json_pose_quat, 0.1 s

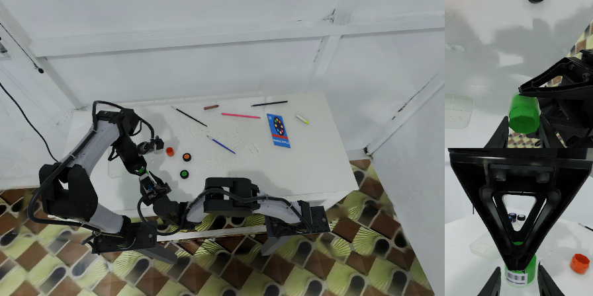R 195 229 94, 86 51 -1, 51 -86 3, 37. L 208 240 123, -23 -11 -97, -84 -49 26, 29. Camera -180 -37 959, 48 -2 -88, -8 -100 -2
{"right": {"position": [0.195, 0.229, 0.094], "rotation": [0.175, -0.685, -0.196, -0.680], "gripper": 0.037}, "left": {"position": [0.208, 0.240, 0.123], "rotation": [0.107, 0.859, -0.496, -0.074], "gripper": 0.029}}

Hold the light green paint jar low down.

{"right": {"position": [0.194, 0.229, 0.097], "rotation": [0.178, -0.684, -0.192, -0.681], "gripper": 0.000}, "left": {"position": [0.208, 0.241, 0.123], "rotation": [0.106, 0.859, -0.496, -0.075], "gripper": 0.019}}
